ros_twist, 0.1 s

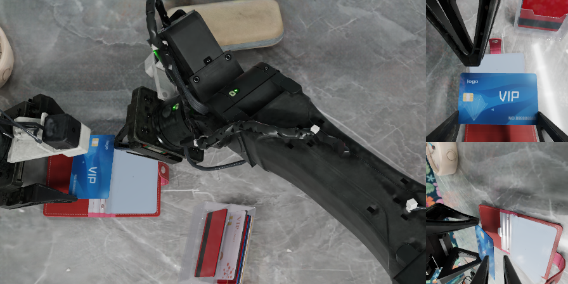R 408 92 79, 5 69 -73, -10 -72 -69, 18. L 390 170 61, -7 -70 -72, -99 11 -1, 85. Camera 156 1 752, 34 -2 -94, -6 -100 0

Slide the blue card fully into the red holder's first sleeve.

right_twist: {linear: {x: 0.031, y: -0.012, z: -0.020}, angular: {x: 0.37, y: -0.04, z: 0.00}}
right_gripper: {position: 0.018}
left_twist: {linear: {x: -0.001, y: 0.031, z: -0.032}, angular: {x: 0.23, y: -0.01, z: -0.05}}
left_gripper: {position: 0.080}
